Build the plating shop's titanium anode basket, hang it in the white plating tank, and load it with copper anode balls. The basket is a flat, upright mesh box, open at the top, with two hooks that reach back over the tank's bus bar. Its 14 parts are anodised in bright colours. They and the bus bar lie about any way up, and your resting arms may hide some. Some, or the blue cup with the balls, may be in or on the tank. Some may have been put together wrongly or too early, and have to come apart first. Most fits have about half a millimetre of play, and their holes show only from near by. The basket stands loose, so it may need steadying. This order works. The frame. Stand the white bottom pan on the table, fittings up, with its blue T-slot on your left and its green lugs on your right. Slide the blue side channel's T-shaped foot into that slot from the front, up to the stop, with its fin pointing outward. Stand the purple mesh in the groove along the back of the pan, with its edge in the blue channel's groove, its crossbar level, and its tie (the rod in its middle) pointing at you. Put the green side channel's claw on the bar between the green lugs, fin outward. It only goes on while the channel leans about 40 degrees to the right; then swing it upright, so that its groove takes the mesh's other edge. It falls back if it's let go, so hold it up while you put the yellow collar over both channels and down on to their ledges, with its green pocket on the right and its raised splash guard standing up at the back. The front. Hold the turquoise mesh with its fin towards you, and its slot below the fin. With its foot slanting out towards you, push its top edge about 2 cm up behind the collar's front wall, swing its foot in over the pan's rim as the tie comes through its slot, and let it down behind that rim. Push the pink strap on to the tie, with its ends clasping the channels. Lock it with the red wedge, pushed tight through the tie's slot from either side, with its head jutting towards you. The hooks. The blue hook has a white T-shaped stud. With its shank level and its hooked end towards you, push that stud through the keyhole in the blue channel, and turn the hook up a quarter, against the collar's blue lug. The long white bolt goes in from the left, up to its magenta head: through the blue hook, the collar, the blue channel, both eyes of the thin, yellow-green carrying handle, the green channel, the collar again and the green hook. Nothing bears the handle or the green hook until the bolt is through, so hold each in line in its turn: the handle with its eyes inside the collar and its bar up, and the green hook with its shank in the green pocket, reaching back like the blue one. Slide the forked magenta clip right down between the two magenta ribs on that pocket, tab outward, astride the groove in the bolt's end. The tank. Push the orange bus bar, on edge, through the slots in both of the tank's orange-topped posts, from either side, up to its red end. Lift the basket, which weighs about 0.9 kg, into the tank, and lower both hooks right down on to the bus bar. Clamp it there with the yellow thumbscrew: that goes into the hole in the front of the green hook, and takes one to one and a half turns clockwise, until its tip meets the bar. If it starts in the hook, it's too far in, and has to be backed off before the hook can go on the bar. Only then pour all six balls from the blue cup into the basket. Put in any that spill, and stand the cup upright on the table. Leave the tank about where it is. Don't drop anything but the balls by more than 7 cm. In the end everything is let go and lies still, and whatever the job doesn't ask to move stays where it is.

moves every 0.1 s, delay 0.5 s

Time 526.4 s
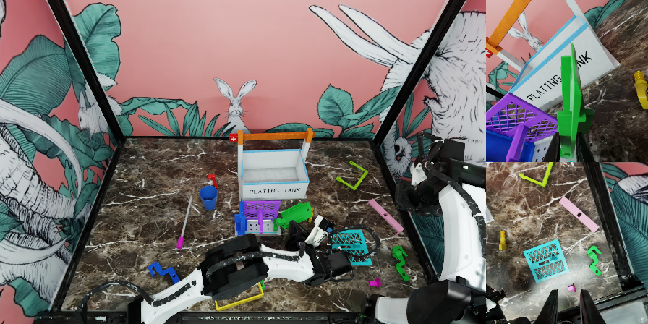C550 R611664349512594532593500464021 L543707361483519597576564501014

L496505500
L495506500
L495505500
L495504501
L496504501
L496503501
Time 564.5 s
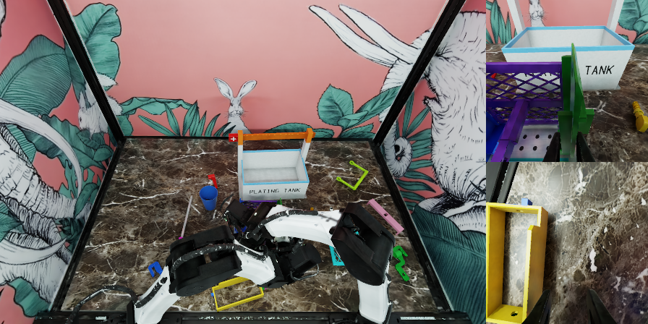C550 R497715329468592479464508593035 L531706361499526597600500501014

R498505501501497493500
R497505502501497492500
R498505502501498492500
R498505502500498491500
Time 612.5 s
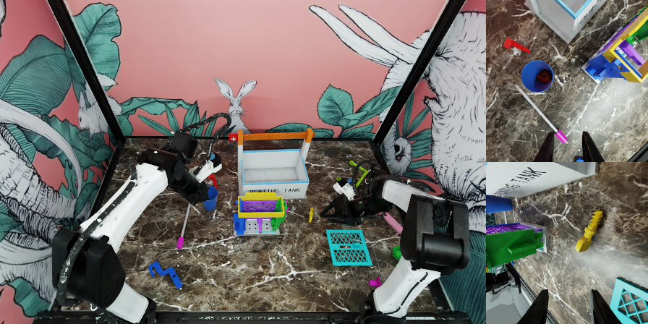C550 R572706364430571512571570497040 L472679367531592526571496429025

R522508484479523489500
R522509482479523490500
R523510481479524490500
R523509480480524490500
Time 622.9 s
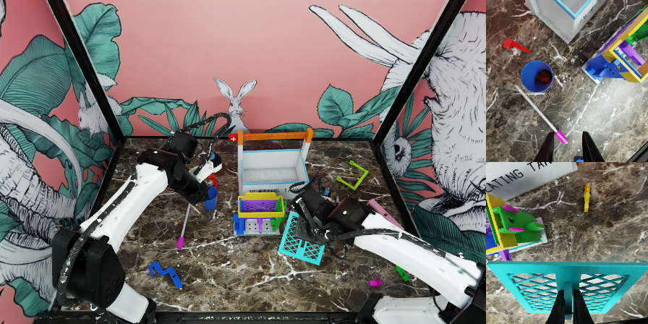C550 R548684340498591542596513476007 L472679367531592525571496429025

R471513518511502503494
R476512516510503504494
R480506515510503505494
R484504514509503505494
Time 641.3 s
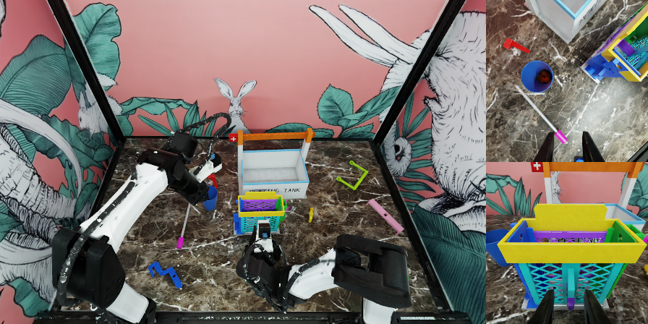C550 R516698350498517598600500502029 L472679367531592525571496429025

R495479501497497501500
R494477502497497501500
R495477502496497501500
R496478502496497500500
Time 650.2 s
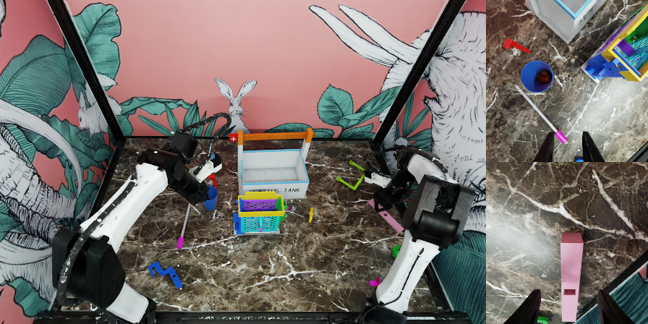C550 R626712379499600500587501549056 L472679367531592525571496429025

R500513501
R500511501
R500508501
R500505501
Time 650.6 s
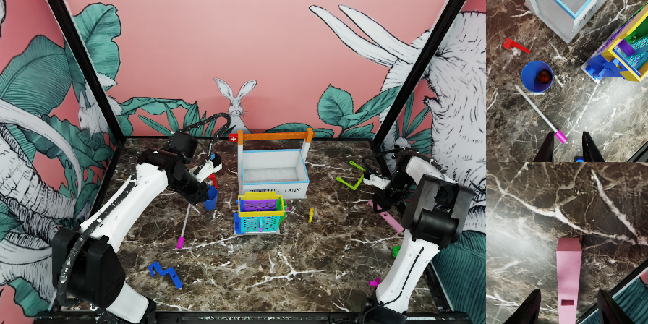C550 R627715379499600501587500549056 L472679367531592525571496429025

R500504501
R500504500
R500504500
R500503500
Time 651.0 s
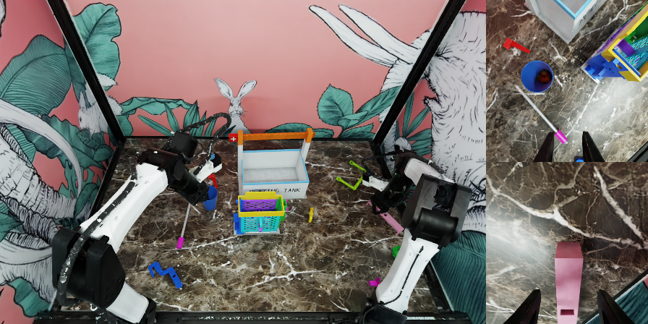C550 R627717379499600501587500549056 L472679367531592525571496429025

hold
hold
hold
hold
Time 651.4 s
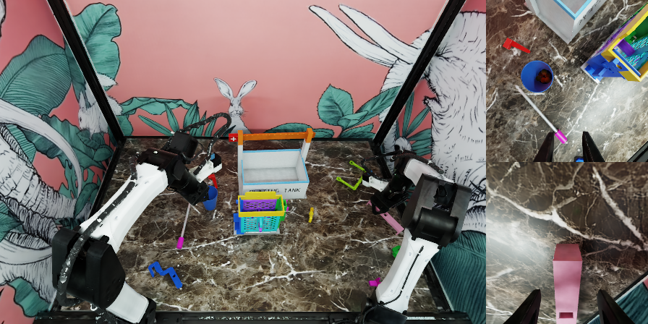C550 R627718380499600502587500549056 L472679367531592525571496429025

R499500499
hold
R499499499500500500460
R500499500500500500460
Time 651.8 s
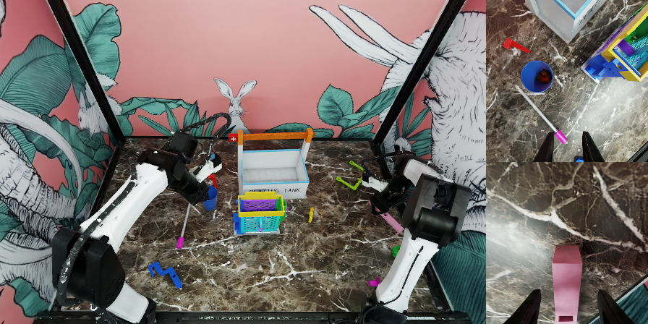C550 R627719380499600502587500549056 L472679367531592525571496429025

R500498500500500499472
R500498500500500499488
R500498500500500499488
R500499500500500500488
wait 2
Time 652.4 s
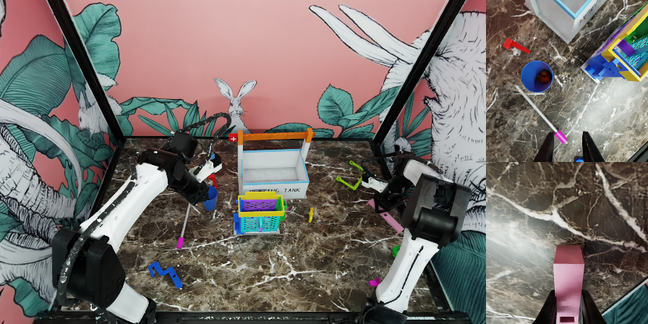C550 R627719379499600501587500549022 L472679367531592525571496429025

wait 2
R500495500 L488495497500493501500
R500490500 L476490495499486501500
R500486500 L466486492499481502500
R501483501 L460483490499477502500
R499471506503501497490 L460483488498477503500
R498461510505501494490 L460484487497476503500
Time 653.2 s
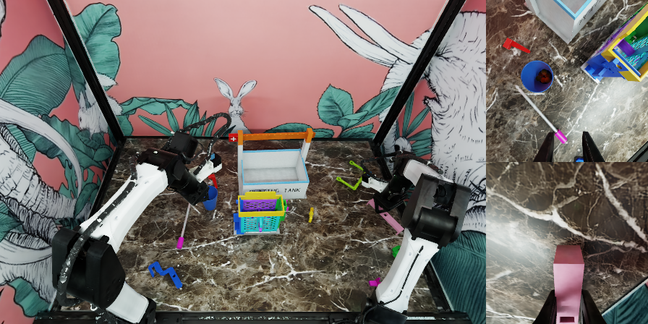C550 R627719379499600501587500549022 L472679367531592525571496429025

R490455518506498491490 L464486488497479503500
R485452525507495490490 L468485490499481502500
R481453529507492489490 L472484491500483502500
R488464520505495492490 L480486493500487502500
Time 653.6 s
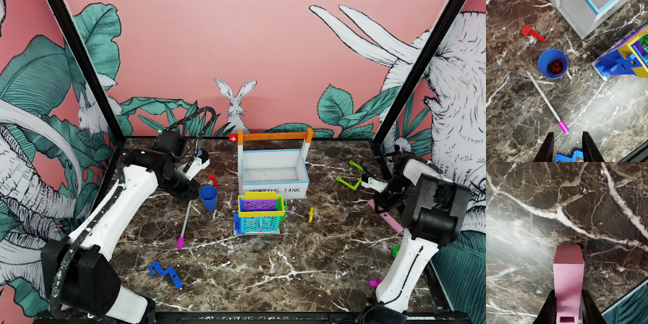C550 R626718379499600500587501550022 L464675366525592530581496442025

R488466516504494492490 L480486494500487502500
R486466515503492493490 L478486493500487502500
R481462519503490492490 L474486492500485502500
R484469517503491494490 L479487493501488502500
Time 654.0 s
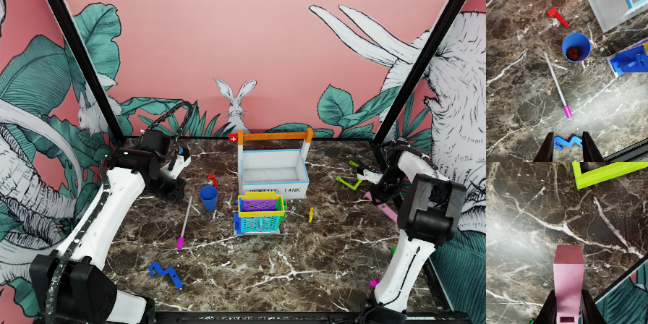C550 R621709384505600502584494554022 L454672363518593531591496460025

R481474513501490494490 L487489494501492502500
R481479509498489494490 L493492496501496501500
R477476512499488492490 L494494497501497501500
R482480511499490494490 L495494498501497501500
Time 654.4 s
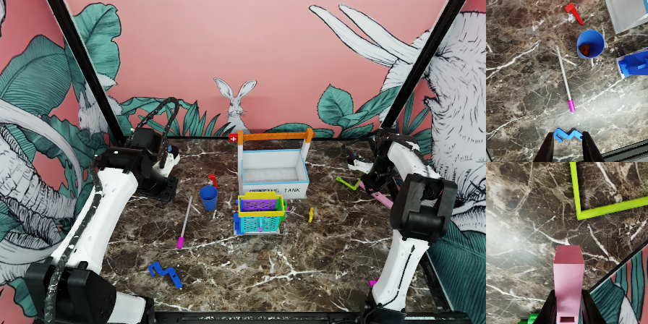C550 R614701391512599507578487561022 L448670362513594532596497471026

R479480507499489494490 L495494498501498501500
R480479505499489493490 L496494498
R476476507500488492490 L496494499
R481480506500490493490 L497496499
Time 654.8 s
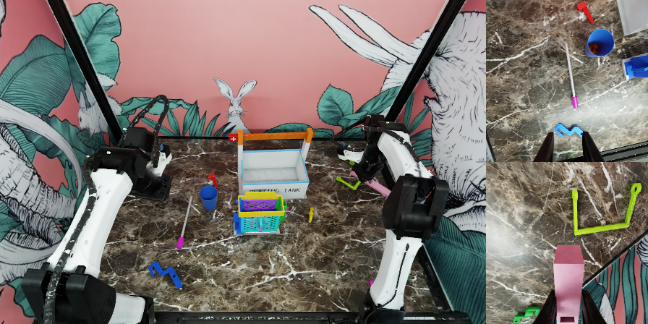C550 R606692396516598511570481569022 L445668361510594533597497477026

R479481504501489493490 L498498499
R479481502500489492490
R477479503501488492490
R470480508505487490490
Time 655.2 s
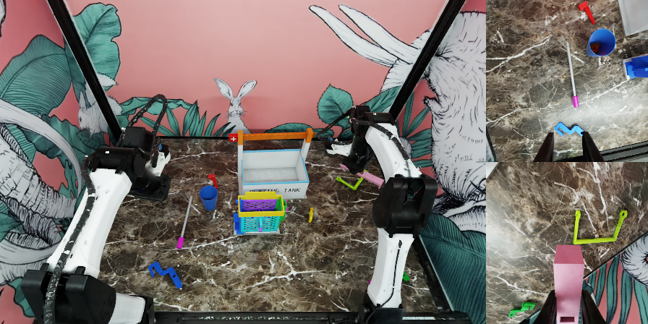C550 R596685400519597514560477576022 L444668361510594533598498478026

R467485508506487489490
R474489509506489489490
R474489513510490489490
R473489517514491489490
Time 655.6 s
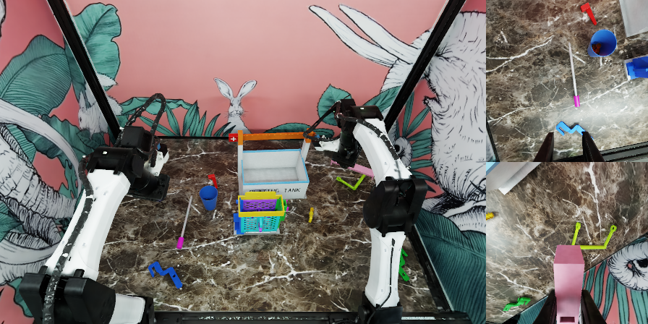C550 R587679401523596518549473583022 L443667360509594534598498479026

R481491517513493491490
R476485516516493492490
R473477516519493493490
R483476514518495494490
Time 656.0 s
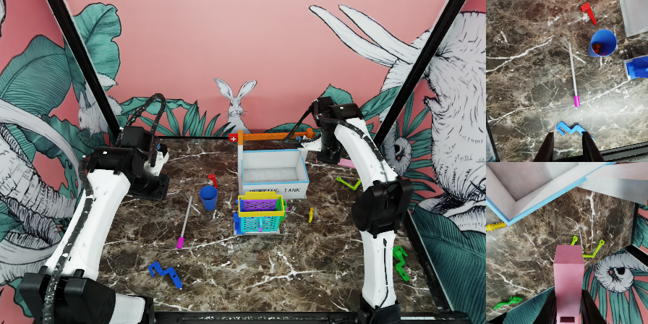C550 R573675402527593525534467588022 L443667360509594534598498479026

R476471512519494495490
R473468511521493495490
R482469511519496496490
R475469508520495496490
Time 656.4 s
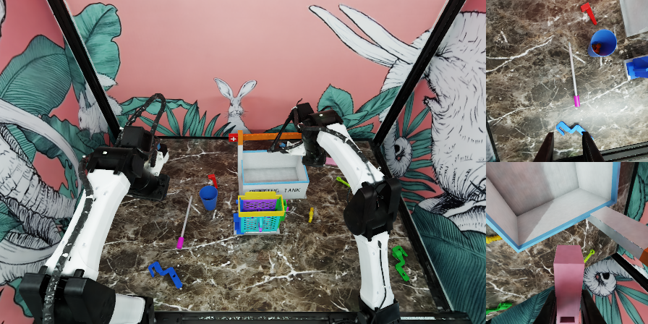C550 R563679404532589533522459589022 L443667360509594534598498479026

R472468508521495496490
R482470508518497497490
R476468505520496498490
R474466503521496499490
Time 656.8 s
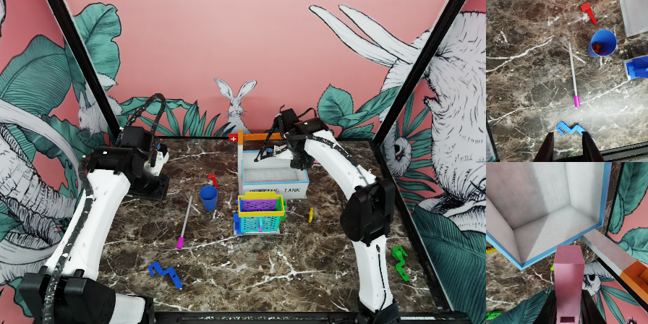C550 R553678404534583544511450586022 L443667360509594534598498479026

R483467503519497499490
R476464501520497500490
R473463499522497500490
R480465500520498500490
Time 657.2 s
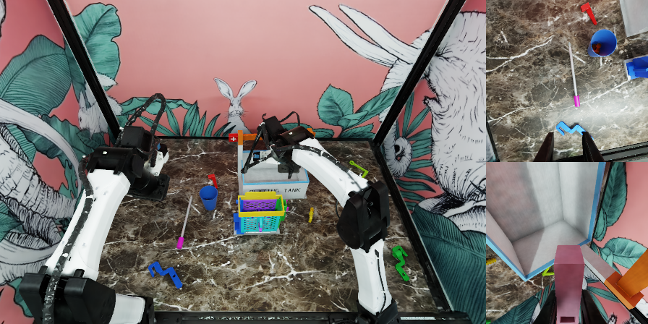C550 R543677403533577555501441581022 L443667360509594534598498479026

R476465495521497501490
R474463493522497502490
R477462493522498503490
R472459489523498504490
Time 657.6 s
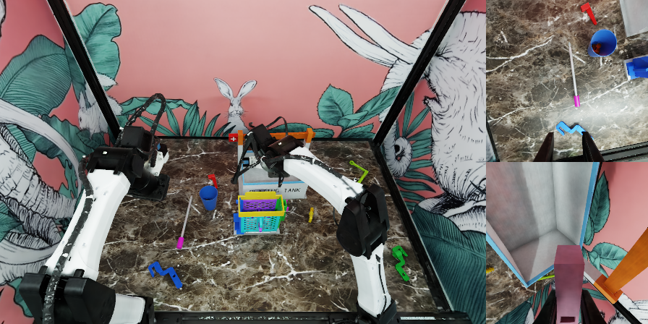C550 R534676401531570564494434575022 L443667360509594534598498479026

R473459486524498505490
R476460486523499506490
R477460482523499507490
R478458481523500508490
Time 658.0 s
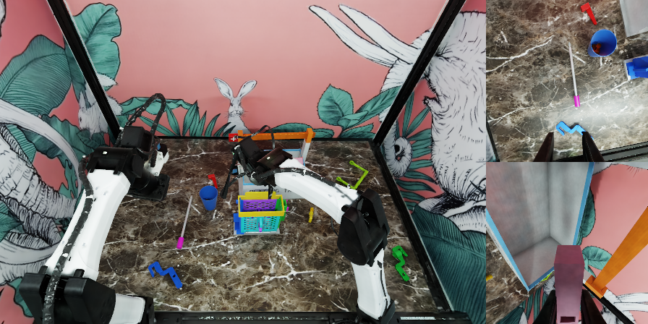C550 R524675396528561574487426566022 L443667360509594534598498479026

R479458477523500508490
R480458474523500510490
R483460471523500511490
R485460469522501512490
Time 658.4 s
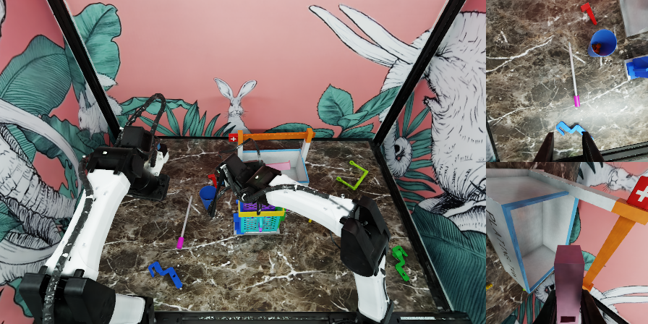C550 R513673388522551583482419555022 L443667360509594534598498479026

R492461480519503512490
R494470481517503512490
R497482478516504512490
R497490473515503511490
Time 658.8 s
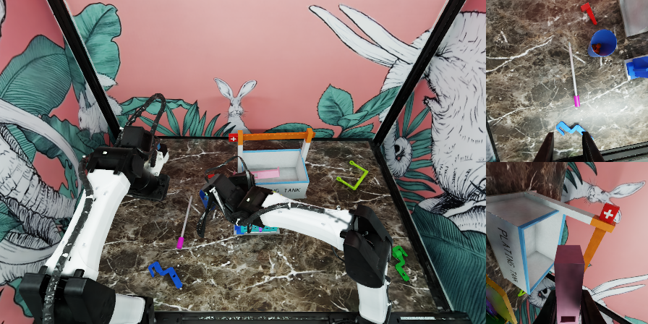C550 R504670378515540591479412542022 L443667360509594534598498479026

R497499473513502511490
R499504478511503511490
R503509484509504511490
R504501492509505511490
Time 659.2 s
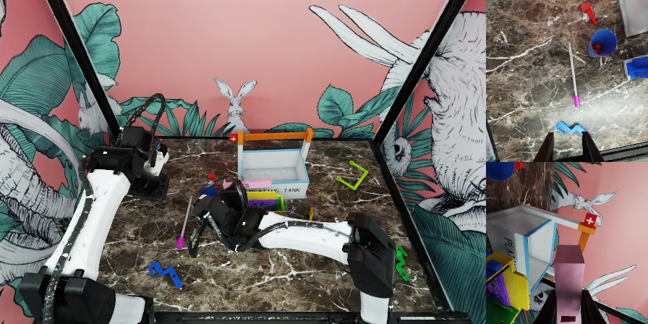C550 R498669368510529595481407531022 L443667360509594534598498479026

R505508490508505510490
R505515487508504509490
R505516488507503507490
R506521485506503506490
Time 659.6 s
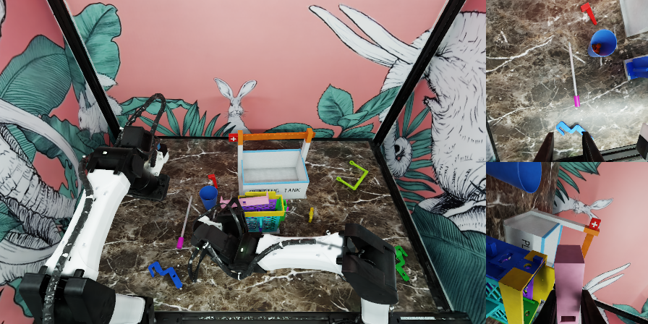C550 R496676358506524597479405525022 L443667360509594534598498479026

R508522485507503507490
R507514489507503507490
R511517487507503506490
R512517486508502507490
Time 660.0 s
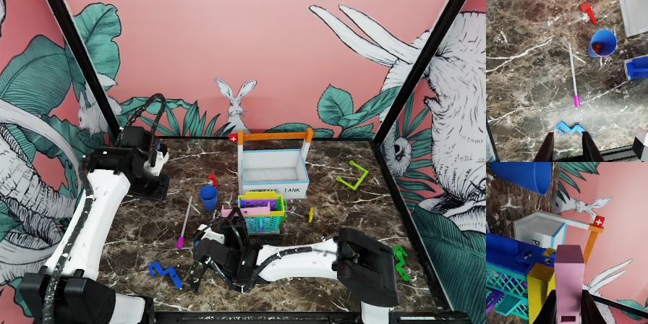C550 R497683352505521598482404522022 L443667360509594534598498479026

R514519484508502507490
R515520484508502507490
R513514487508502508490
R512507491508503509490
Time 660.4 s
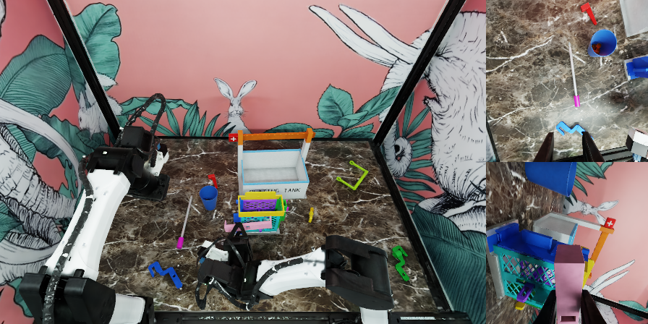C550 R499692346502521598480404521022 L443667360509594534598498479026

R509501496508503509490
R507498500507503510490
R505496503507503509490
R504494504507503508490
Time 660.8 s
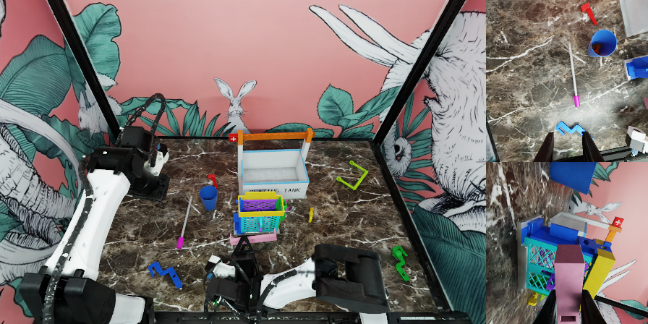C550 R504702340500519598478404518022 L443667360509594534598498479026

R502492505507503507490
R502491506506503507490
R502490506506503507490
R503491507506504507490
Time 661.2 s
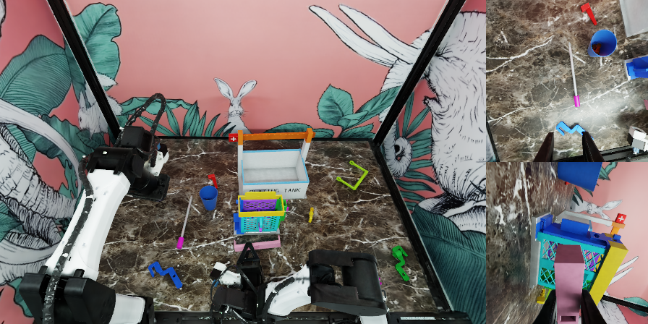C550 R507706338498516599482403516022 L443667360509594534598498479026

R503492507506504507490
R503492508505504506490
R504492508505504507490
R505491509505504507490
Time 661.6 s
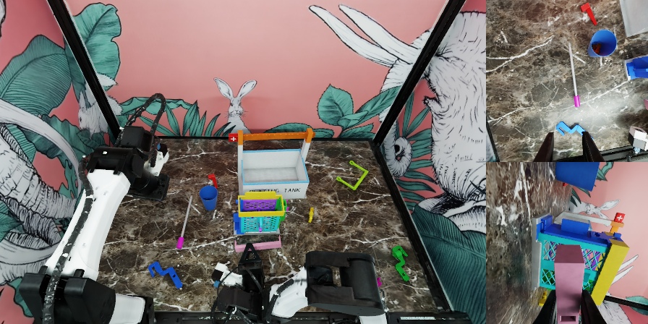C550 R507706338496514599485402514022 L443667360509594534598498479026

R505492509505503507490
R505493509504503507490
R504492509504503508490
R502492509503503509490
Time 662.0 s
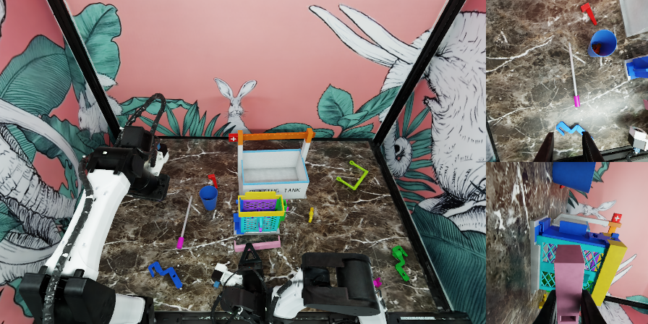C550 R507706338494512599487402511022 L443667360509594534598498479026

R502493509503502508490
R502494509503502508490
R503496509503501508490
R502496510503501508490
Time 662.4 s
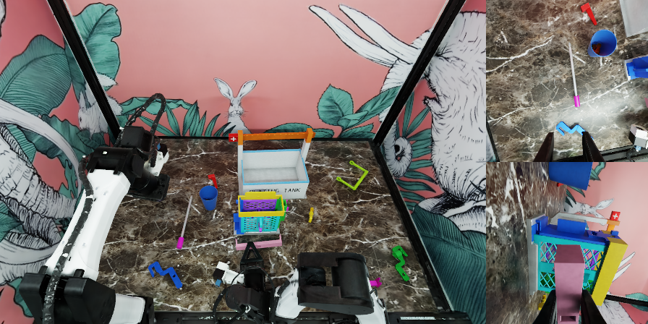C550 R508706339494510599488401509022 L443667360509594534598498479026

R502495511503501508490
R501494511502501508490
R501493509502501508490
R500494506502501507490
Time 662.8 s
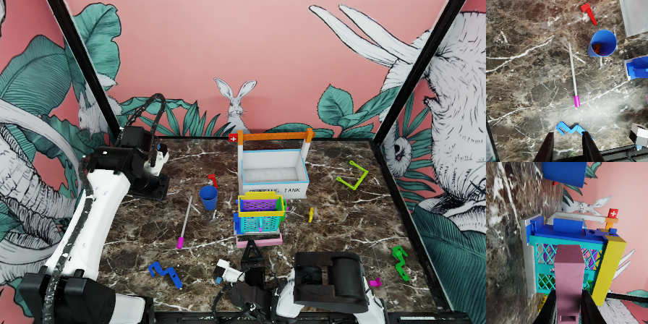C550 R508706340494508600491401507022 L443667360509594534598498479026

R501495505502501506490
R501496505501501505490
R501495505501501505490
R501495505501501505490
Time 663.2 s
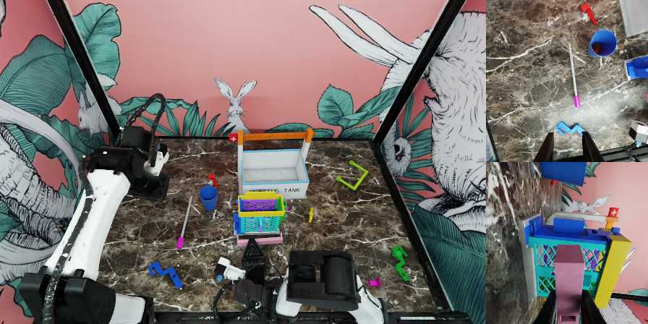C550 R509707342494506600494400506022 L443667360509594534598498479026

R501495504501501505490
R501497502501501503490
hold
hold
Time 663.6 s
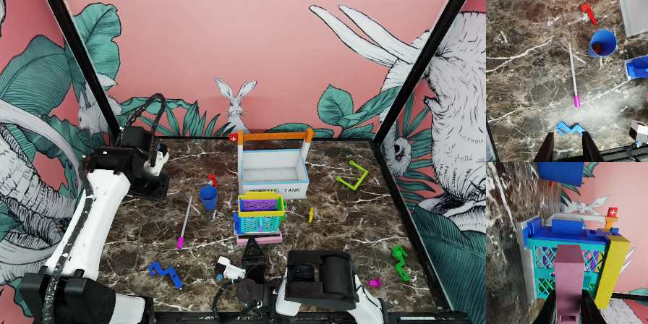C550 R509707342493506600495400505022 L443667360509594534598498479026

hold
hold
hold
R500501502
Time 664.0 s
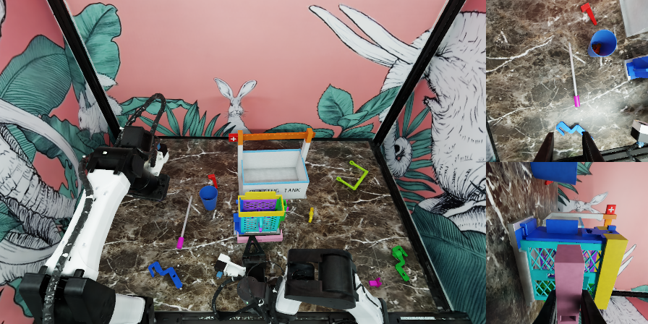C550 R509705343494505600499400505022 L443667360509594534598498479026

R500502504500500500490
R500503507
R499503508
R498502509
R496501508
R495500507
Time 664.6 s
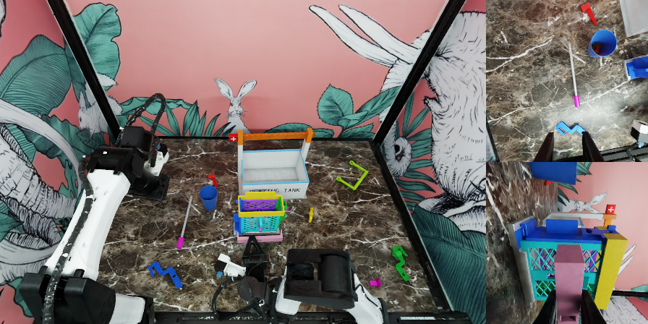C550 R509706344494504600499400504022 L443667360509594534598498479026

R494499504501498502490
R493498502501498503490
R494497501500499503490
R494496501500499503490
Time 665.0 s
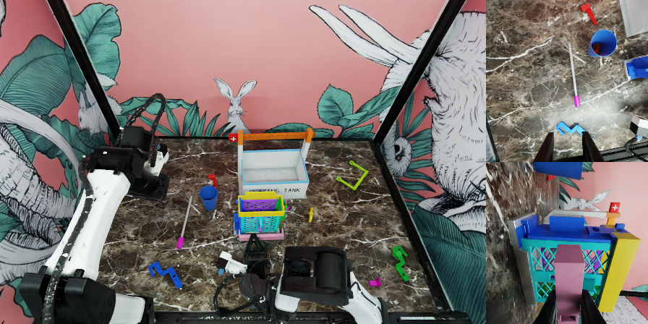C550 R510707346495505600498400505022 L443667360509594534598498479026

R494496501
R494496501
R495496501
R497497500
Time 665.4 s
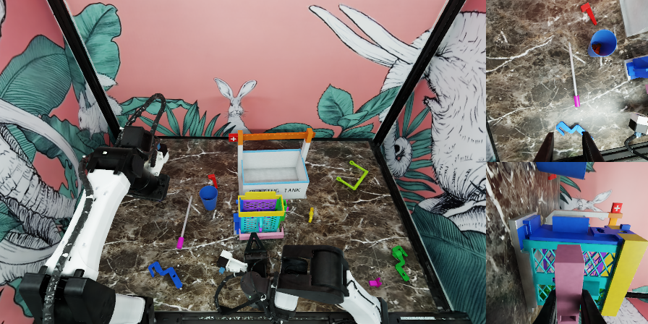C550 R510708347495505600497400504022 L443667360509594534598498479026

R499498500
R500498500
R500497500
R500497500
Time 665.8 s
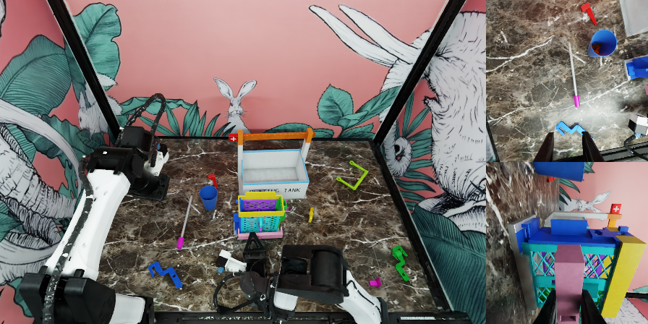C550 R509708347494504600498400504022 L443667360509594534598498479026

R500497500
R500497500
R500498500
hold
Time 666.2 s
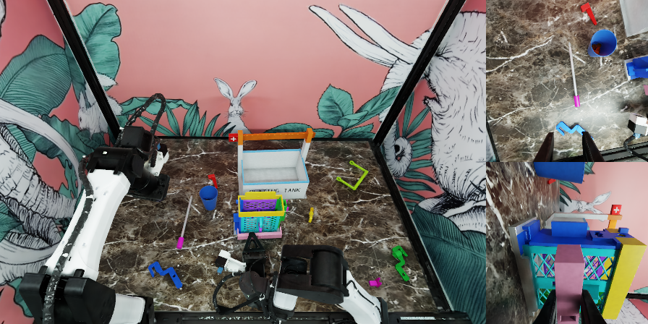C550 R509708347494505600499400505022 L443667360509594534598498479026

hold
hold
R502500502
R504500504501501500490
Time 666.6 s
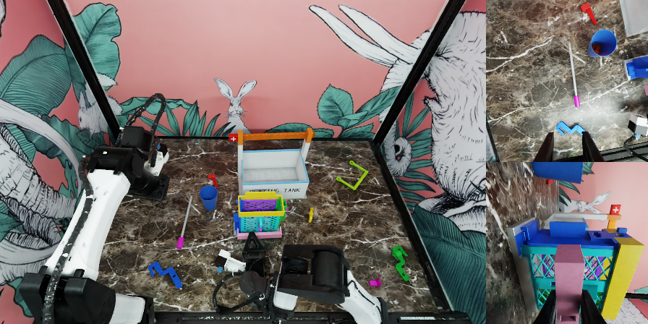C550 R509708347494505600499400505022 L443667360509594534598498479026

R504499504
R503500502
R502501500
R501502499
R501502499
R501502499
R501503499
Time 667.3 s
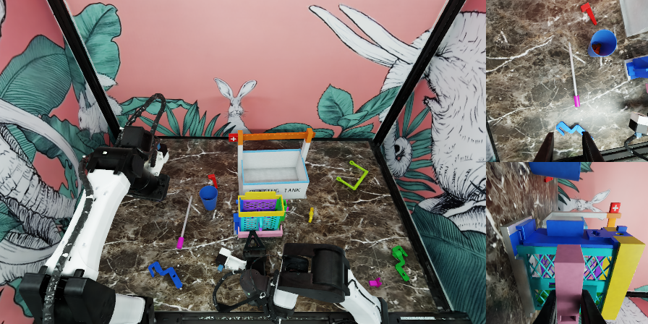C550 R509707349495504600500400504022 L443667360509594534598498479026

R502503499
R502504499
R502504500
R501504500
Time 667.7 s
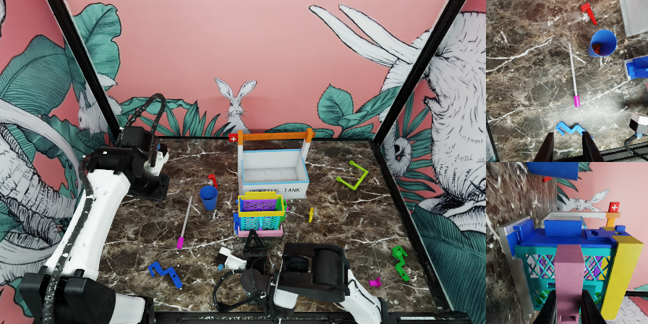C550 R509707349495504600501400504022 L443667360509594534598498479026

R500504500
R500503500
hold
hold
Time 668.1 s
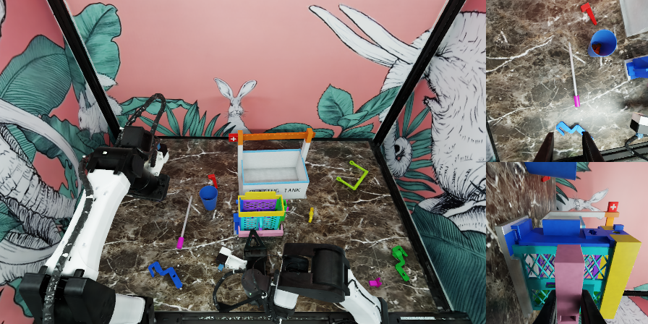C550 R510706349495503600501400503022 L443667360509594534598498479026

hold
R500500503
R500500506
R500500507
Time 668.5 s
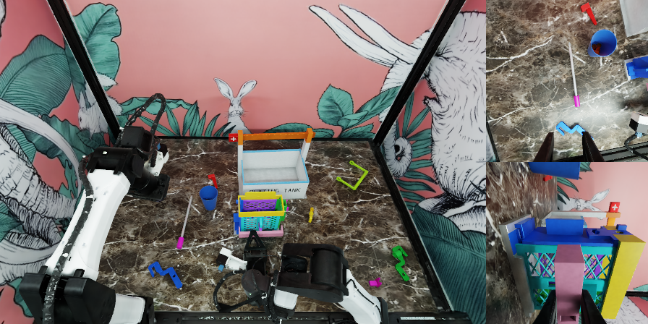C550 R510707348495504600500400504022 L443667360509594534598498479026

R499500508
R498500509
R498499508
R498498510
R498499511
R498499509
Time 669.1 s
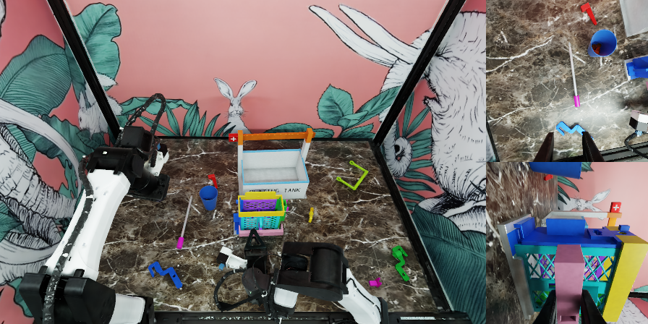C550 R510708350495504600499400504022 L443667360509594534598498479026

R498499509
R498499510
R498499509
R498499510
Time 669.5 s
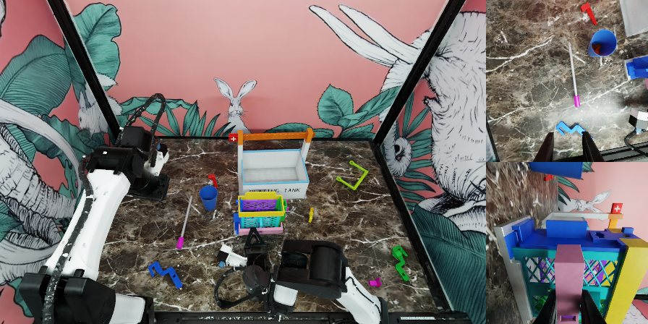C550 R510708352494504600499400504022 L443667360509594534598498479026

R498499510
R498499509
R498499506
R498500504
